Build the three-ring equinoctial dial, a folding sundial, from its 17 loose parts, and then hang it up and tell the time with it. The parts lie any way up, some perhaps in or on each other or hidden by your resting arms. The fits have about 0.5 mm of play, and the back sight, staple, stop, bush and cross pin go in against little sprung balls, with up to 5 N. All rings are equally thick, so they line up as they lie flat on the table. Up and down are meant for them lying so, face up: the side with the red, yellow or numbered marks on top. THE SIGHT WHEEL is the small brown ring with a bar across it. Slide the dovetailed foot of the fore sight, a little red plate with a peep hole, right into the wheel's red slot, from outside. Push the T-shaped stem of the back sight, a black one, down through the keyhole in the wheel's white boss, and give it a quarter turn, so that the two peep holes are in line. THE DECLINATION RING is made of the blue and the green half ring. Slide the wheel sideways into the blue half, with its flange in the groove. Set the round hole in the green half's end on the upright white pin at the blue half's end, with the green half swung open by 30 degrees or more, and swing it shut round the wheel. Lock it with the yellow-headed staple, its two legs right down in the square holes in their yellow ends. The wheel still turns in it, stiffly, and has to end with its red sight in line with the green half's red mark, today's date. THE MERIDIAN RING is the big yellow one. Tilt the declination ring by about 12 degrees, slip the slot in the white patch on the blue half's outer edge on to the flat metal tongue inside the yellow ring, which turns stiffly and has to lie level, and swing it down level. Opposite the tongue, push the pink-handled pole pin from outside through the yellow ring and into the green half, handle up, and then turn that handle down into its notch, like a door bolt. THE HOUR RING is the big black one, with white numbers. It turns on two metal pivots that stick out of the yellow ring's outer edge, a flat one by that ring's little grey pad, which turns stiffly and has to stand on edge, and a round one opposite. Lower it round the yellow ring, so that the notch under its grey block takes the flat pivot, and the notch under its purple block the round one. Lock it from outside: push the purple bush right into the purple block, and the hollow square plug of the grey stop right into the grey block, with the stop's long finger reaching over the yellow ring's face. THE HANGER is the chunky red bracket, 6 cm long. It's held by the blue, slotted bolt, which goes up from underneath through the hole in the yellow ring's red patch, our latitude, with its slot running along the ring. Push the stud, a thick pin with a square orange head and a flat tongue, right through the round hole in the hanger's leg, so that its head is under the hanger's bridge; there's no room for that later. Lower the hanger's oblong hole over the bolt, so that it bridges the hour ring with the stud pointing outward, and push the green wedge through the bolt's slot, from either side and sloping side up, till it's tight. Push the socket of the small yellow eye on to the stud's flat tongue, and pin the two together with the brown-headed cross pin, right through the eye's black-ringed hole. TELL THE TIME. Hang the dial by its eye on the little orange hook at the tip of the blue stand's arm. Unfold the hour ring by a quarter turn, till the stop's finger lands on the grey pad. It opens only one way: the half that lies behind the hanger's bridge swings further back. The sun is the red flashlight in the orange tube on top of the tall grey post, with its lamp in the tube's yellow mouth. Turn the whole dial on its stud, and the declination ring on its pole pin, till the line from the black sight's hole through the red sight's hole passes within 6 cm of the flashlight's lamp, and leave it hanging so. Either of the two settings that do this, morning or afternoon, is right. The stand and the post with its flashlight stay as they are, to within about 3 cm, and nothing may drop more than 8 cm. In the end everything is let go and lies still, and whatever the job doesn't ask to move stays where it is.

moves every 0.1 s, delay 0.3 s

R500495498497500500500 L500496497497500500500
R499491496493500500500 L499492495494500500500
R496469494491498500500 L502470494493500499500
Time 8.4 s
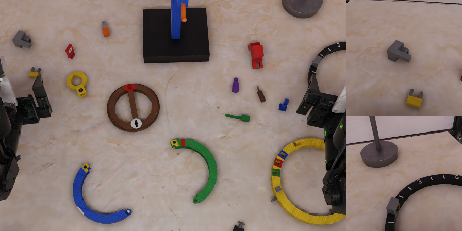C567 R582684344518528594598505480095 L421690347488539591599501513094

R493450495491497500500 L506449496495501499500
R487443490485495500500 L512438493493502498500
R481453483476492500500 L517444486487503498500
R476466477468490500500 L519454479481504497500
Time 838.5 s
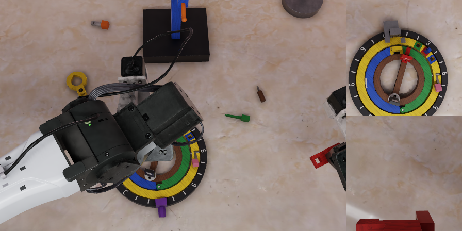C567 R570670302482591538590500544025 L490660309509588547599490500029

L498503503504500504500
L499500503504500502500
L500499503
hold
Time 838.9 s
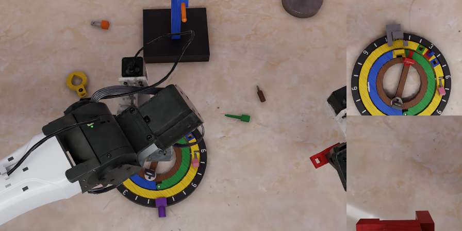C567 R570670302482591538590500544025 L490661310507587549600492500029

hold
hold
hold
hold
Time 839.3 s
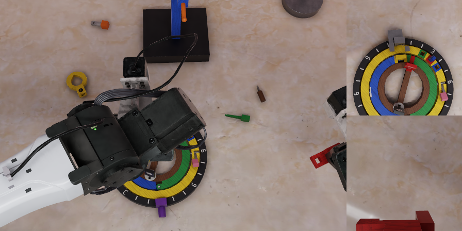C567 R570670302482591538590500544025 L490661311506585552600494500029

L489500492497500500500
L478501486494500501500
L471498482493500500500
L471494480493500498500
L473493482494500498500
L477496484494500499500
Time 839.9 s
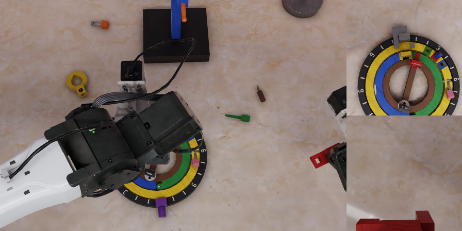C567 R570670302482591538590500544025 L487662309504586550600496499029

L481499486494500499500
L486500489495500499500
L487499491495500499500
L488498491496500498500
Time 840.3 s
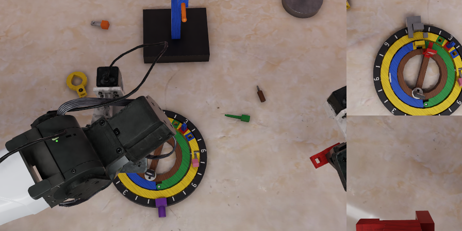C567 R570670302482591538590500544025 L480660305505588548600495499029

L488498491496500498500
L487498491496500498500
L488497491496499498500
L490498492496499499500
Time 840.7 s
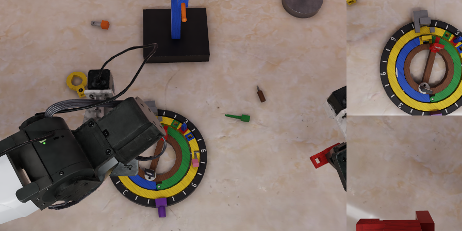C567 R570670302482591538590500544025 L477661303505589546600495500029

L493499493496500499500
L495499494497500498500
L495499495497500498500
L496499495497499498500
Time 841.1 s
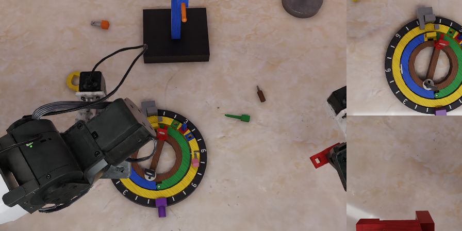C567 R570670302482591538590500544025 L474660302505589545600495500029

L496498496497499498500
L497498496
L498498498
L500498499
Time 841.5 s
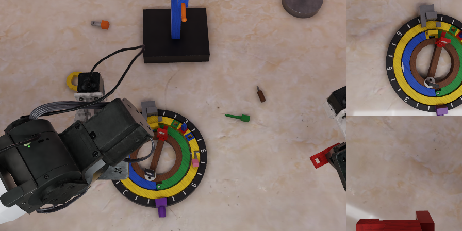C567 R570670302482591538590500544025 L474660301505590544600495500029

hold
hold
L501498501
L501498501
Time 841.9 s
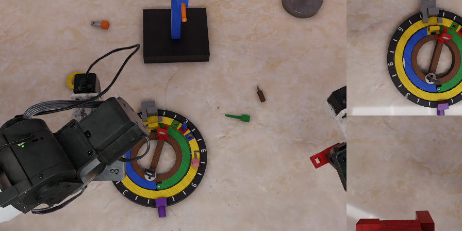C567 R570670302482591538590500544025 L473660301505591542600494500029

L501498501
L501498501
L501498501
L501499501
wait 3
L499500513501502500500
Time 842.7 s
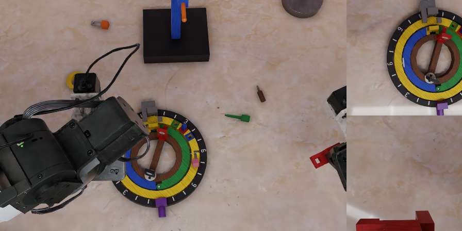C567 R570670302482591538590500544025 L473660301506591542600494500029

L497499525502503500500
L494500537503503499500
L495501543503504500500
L496502545502505500500
L502501532502506500500
L502501532502507500500
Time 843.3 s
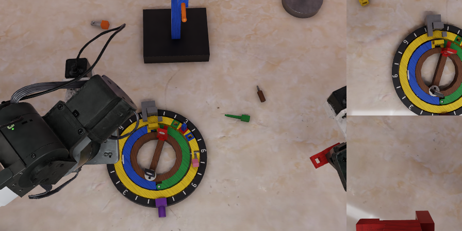C567 R570670302482591538590500544025 L470659308505590543600493503029

L500501534502506500500
L495501544502504500500
L497502535502504499500
L498502534502505499500
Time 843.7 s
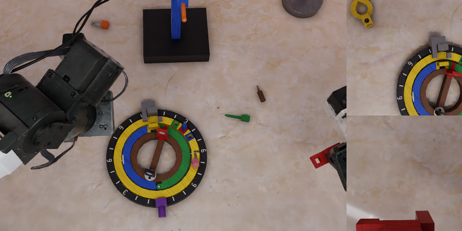C567 R570670302482591538590500544025 L468660317505590544600494502029

L498501537503506499500
L496501545503505500500
L498503535502505500500
L499503535502505500500
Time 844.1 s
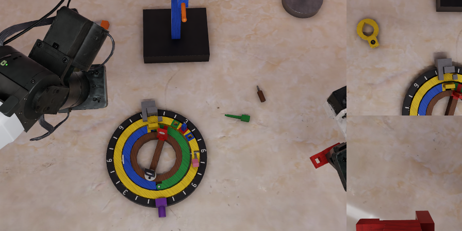C567 R570670302482591538590500544025 L464660330504589545600494503029

L497502537502505499500
L494501546503504499500
L496503535502504499500
L497504534502504500500
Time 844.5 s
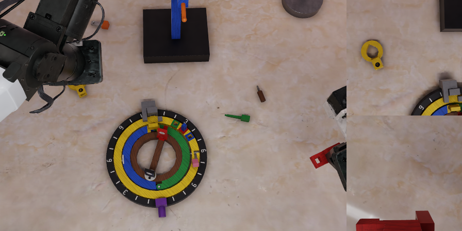C567 R570670302482591538590500544025 L461660341504589546600494502029

L497503537502504500500
L494503546503504500500
L495505534502503500500
L496506531501504500500
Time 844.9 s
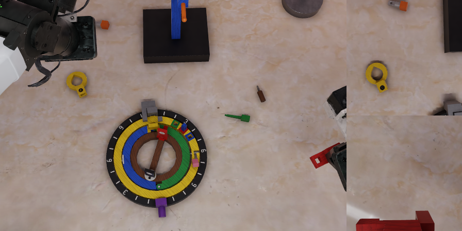C567 R570670302482591538590500544025 L459660352505588548600494502029

L498504529501504500500
L497503532502503499500
L495508526
L497509520499503500500
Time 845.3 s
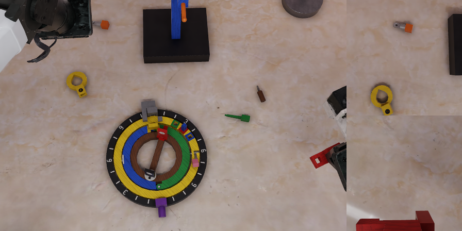C567 R570670302482591538590500544025 L456660363504587550600494502029

L500508515499504500500
L501507513499503500500
L500508511499503500500
L500509512
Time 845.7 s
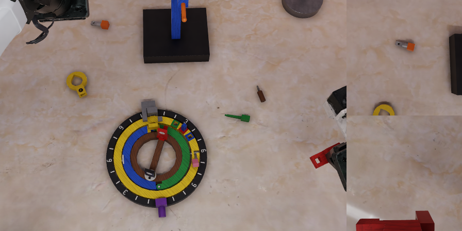C567 R570670302482591538590500544025 L454659371505586552600493502029

L499509512
L499509512
L499509512
L500510508
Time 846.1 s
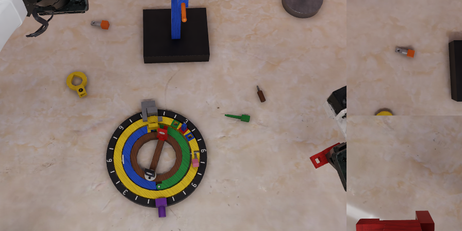C567 R570670302482591538590500544025 L454659373505585552600493502029

L501510505
L502510503
L502509504
L502509504
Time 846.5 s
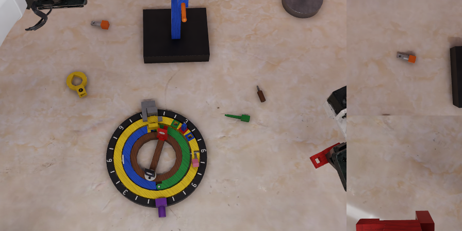C567 R570670302482591538590500544025 L453659376505585552600493502029

L502509504
L502509503
L501506503
L501502502
